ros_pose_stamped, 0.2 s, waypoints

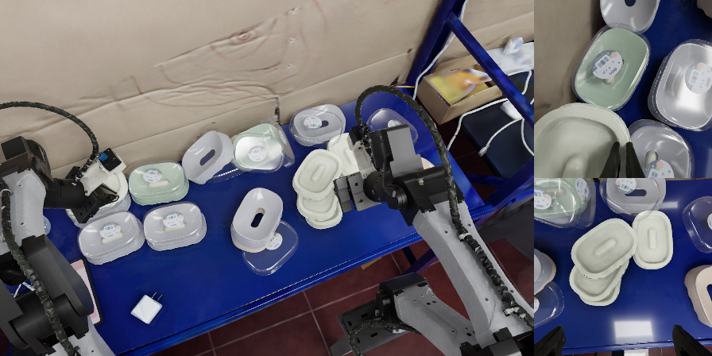R 237 -267 165, 50 -2 -87, -5 -100 0, 92. L 435 208 101, 13 -55 -82, -97 -26 2, 8. Camera -41 45 922, 42 -17 -89, -38 -93 0
right_pose: {position: {x: 0.2371, y: -0.2674, z: 0.1649}, orientation: {x: 0.966, y: -0.022, z: 0.257, w: 0.005}}
right_gripper: {position: 0.0924}
left_pose: {position: {x: 0.4348, y: 0.2078, z: 0.1005}, orientation: {x: 0.760, y: -0.578, z: 0.232, w: 0.188}}
left_gripper: {position: 0.0077}

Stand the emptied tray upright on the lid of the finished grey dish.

right_pose: {position: {x: 0.2424, y: -0.2615, z: 0.1689}, orientation: {x: 0.968, y: -0.043, z: 0.248, w: 0.014}}
right_gripper: {position: 0.0932}
left_pose: {position: {x: 0.4421, y: 0.2168, z: 0.0881}, orientation: {x: 0.761, y: -0.574, z: 0.233, w: 0.191}}
left_gripper: {position: 0.0000}
